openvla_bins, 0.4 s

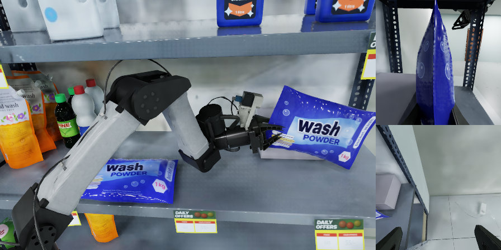R 661 -118 425, 15 10 98, 99 3 -16, 92. L 243 7 635, 97 -19 -17, -8 42 -90, 32. Camera 440, -6 -89 -45

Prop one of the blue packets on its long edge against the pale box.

128 128 128 128 128 128 255 127 135 134 124 124 130 0
